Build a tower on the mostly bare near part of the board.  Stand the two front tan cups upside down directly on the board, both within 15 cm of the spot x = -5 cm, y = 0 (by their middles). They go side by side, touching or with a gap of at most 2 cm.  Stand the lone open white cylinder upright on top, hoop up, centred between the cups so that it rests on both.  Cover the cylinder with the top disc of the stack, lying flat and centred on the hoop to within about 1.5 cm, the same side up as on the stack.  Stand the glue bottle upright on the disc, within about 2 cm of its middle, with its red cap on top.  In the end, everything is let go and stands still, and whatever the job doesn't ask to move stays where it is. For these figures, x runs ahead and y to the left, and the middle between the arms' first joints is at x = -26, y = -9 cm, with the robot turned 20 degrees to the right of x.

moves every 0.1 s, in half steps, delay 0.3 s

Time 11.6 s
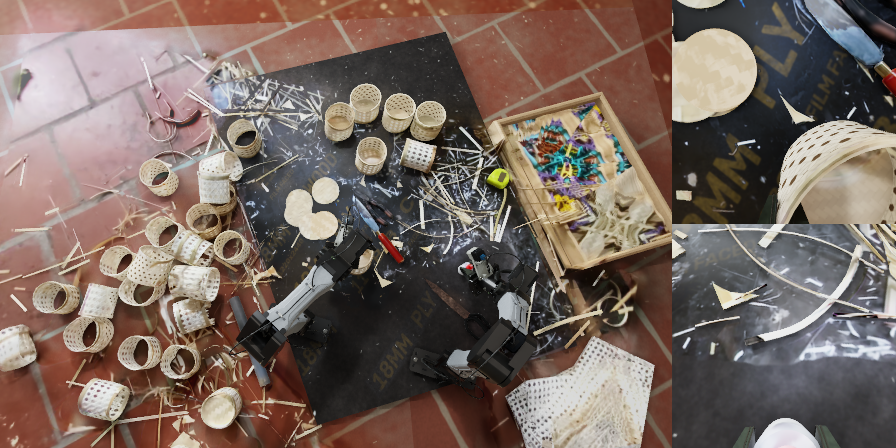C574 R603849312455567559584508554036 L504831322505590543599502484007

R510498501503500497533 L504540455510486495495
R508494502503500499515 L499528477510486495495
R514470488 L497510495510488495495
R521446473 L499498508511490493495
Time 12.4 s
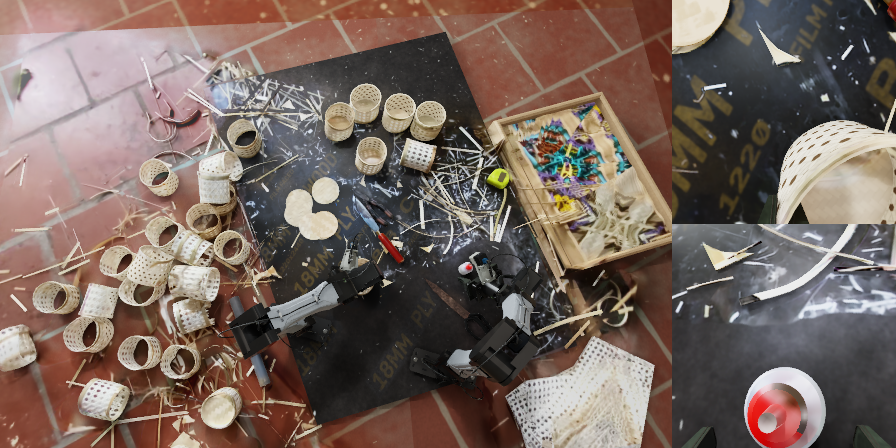C574 R607850306458573554585512551074 L507841309503590543599503486007

R492414485520478496500 L496464505506496500500
R456426492523466499500 L498434506507496498500
R458446501521472499500 L508432509508498494500
R449452509523468501500 L511420512507500484500
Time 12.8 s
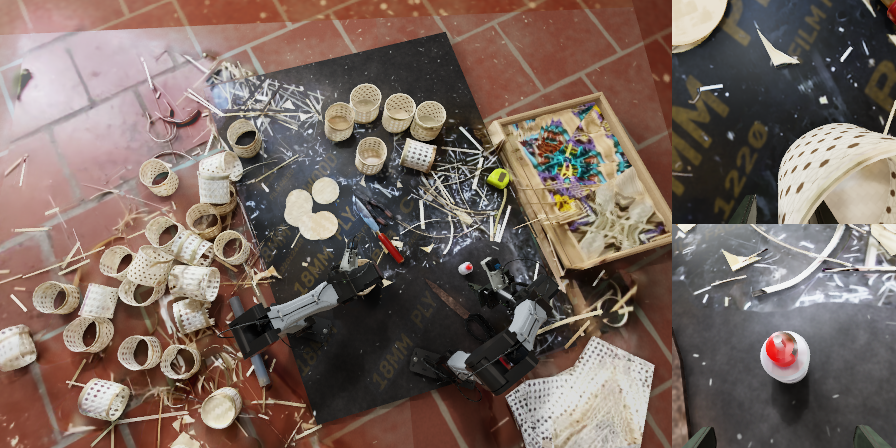C574 R610839300456572553584512553074 L506842309503590544599503488028

R430452509522462505500 L497420503503502484500
R432456509520466504500 L497426501501504484500
R429462513522464505509 L487444494494506475500
R418466511520462509509 L470466484482508471500
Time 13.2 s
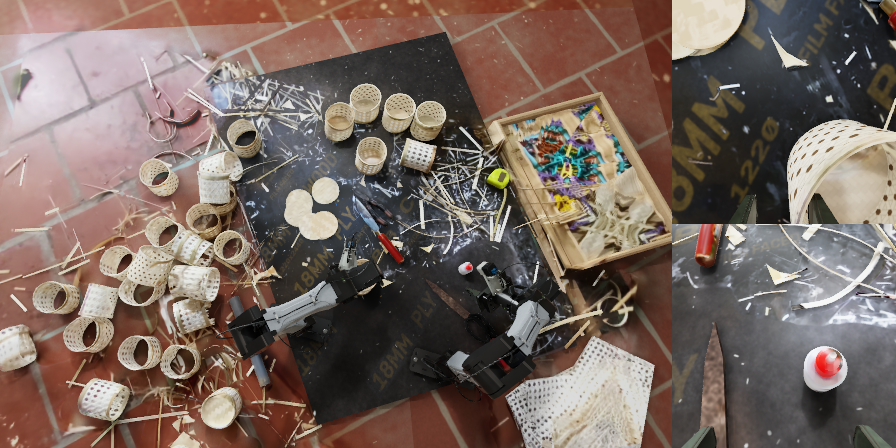C574 R602835297445568548573513567074 L504835308501590543599504489028

R427470512518466510500 L471474480481510473500
R424478513517466512500 L481494473479516474472
R416486513515464513500 L485512470473520472472
R423490511510468514500 L487516470476518475493
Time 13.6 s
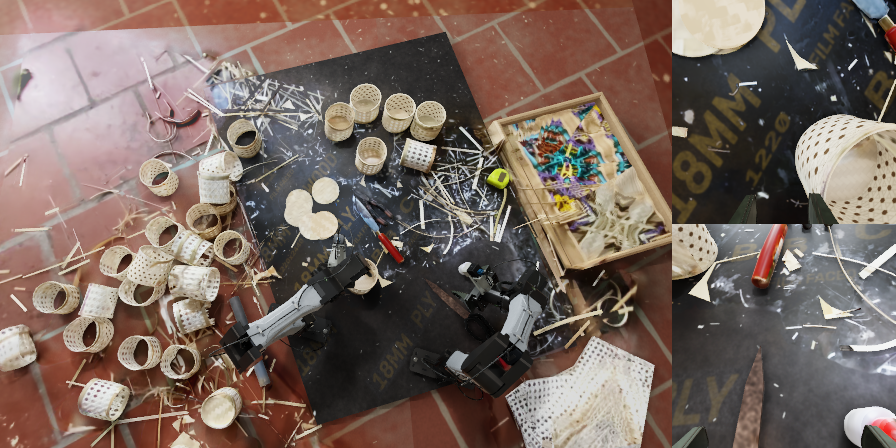C574 R591833298434564540559511580082 L499829308511591539599491493028

R419494509510468516500 L503524472476522471500
R413498509509466518500 L516530476474524469500
R420496506507470517500 L519528481478522470500
R420498508507470517500 L523516487486520472500
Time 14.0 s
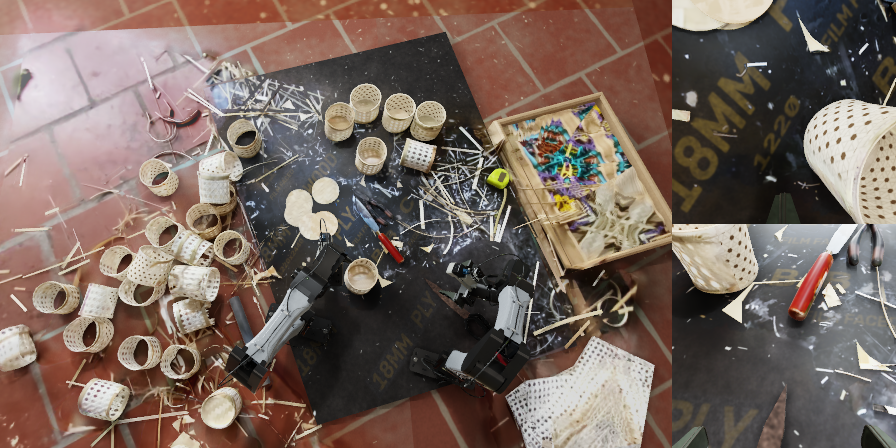C574 R581833300425560529543509590082 L494833306521594528598480494000

R415498508509468518500 L523512488489518475500
R424496507507470517500 L520506492492514479500
R424496509508472515500 L517500493497512484500
R419496516510472516500 L515494494500510487500
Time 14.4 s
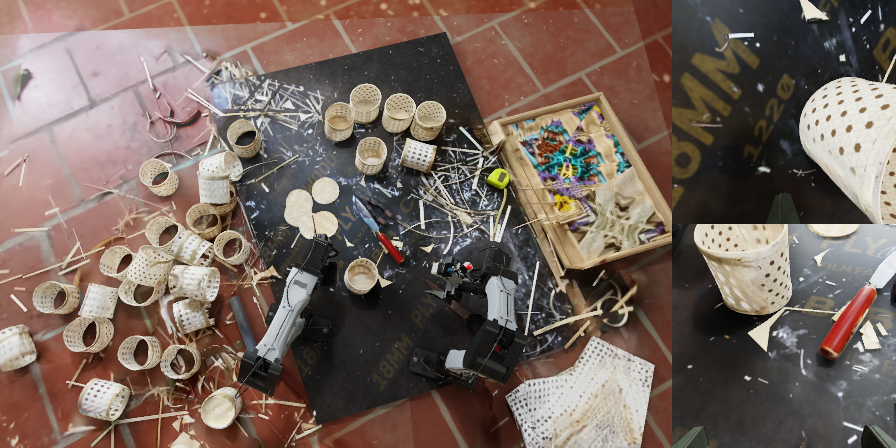C574 R568835301418555516524509597082 L495838304532593516595469493000

R426494514510476516500 L512492495503506490500
R431498511504484514500 L511492497502504492500
R438500509503492511500 L509492499502504492500
R440504504497496510500 L509490499502504492500
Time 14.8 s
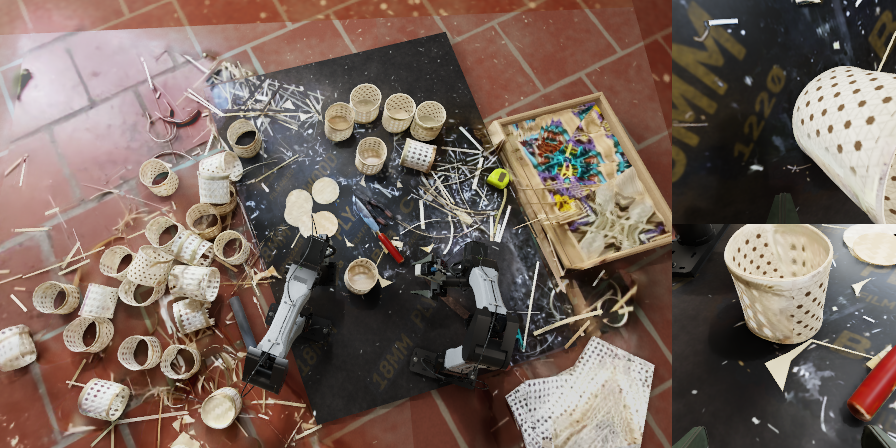C574 R557837301414550503507507600082 L496840303536593511593465491000

R448508492488500511500 L508490501504504495500
R456506486484500510500 L506492500
R461504483484500510500 L504494501
R467504485487502508500 L502496501
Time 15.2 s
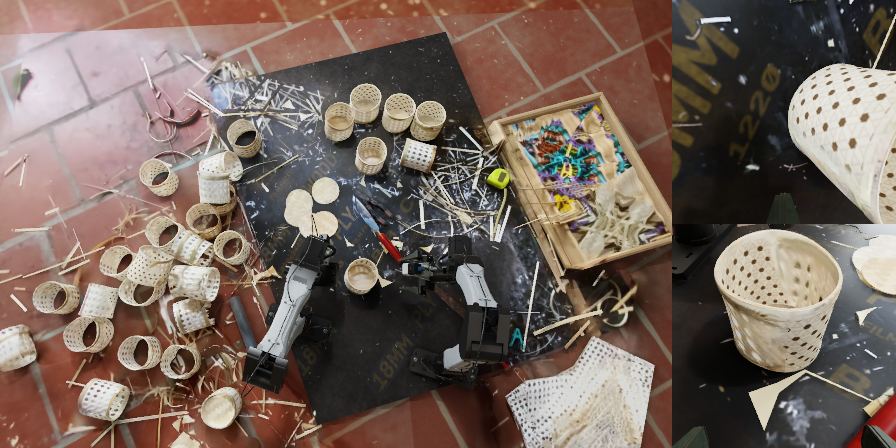C574 R549840305413549502502498600082 L497839303538592511592463490000

R470504484487502508500
R471502484485502508500
R471500486487500506500
R471500486489500507500
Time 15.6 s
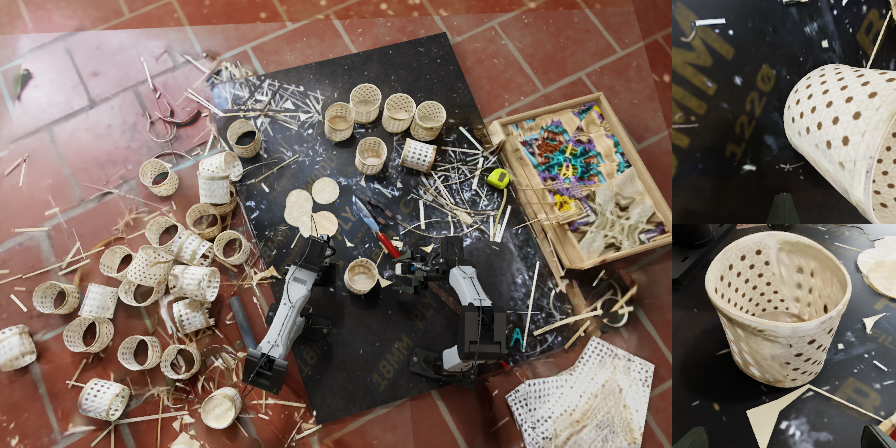C574 R545842305413549502502500600082 L497839303538592512592463489000

R475500486489500507500
R482498484487500506500
R486496485490500505500
R486496485492498506500
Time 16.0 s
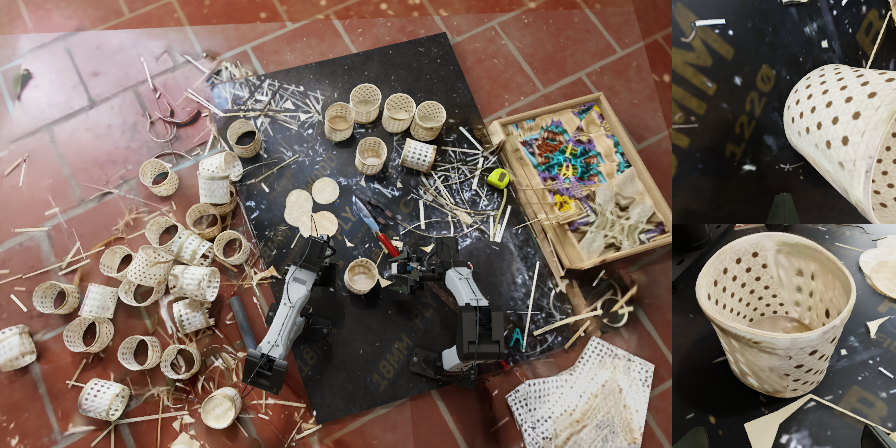C574 R543843305413549502502501600082 L497839303538592512592463489000

R486496485492498506500
R487496487494498506500
R491496489494498504500
R494496494
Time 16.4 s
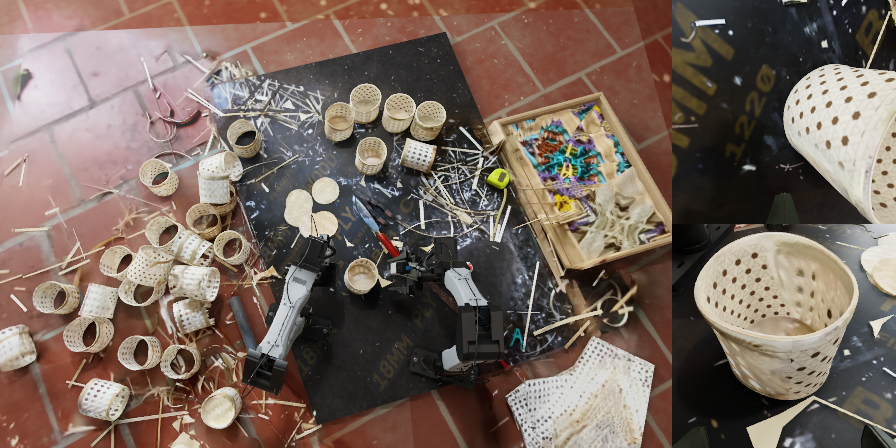C574 R542843304413548501503503600082 L497839303538592512592463489000

R495496496
R497498497
hold
hold
